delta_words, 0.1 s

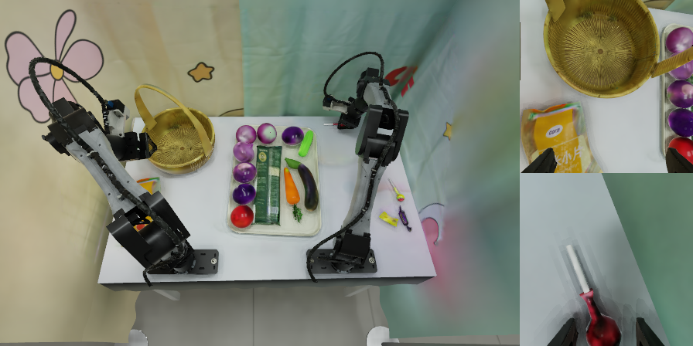R 332 879 722, -19 95 24, 37 -16 91, 47. L -304 656 435, 22 84 50, 97 -25 0, 85. Camera 902, 2 87 49, 100 -2 0

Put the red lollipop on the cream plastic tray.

R right 2 down 13 near 2 tipnear 1 cw 1 close 1 L close 1
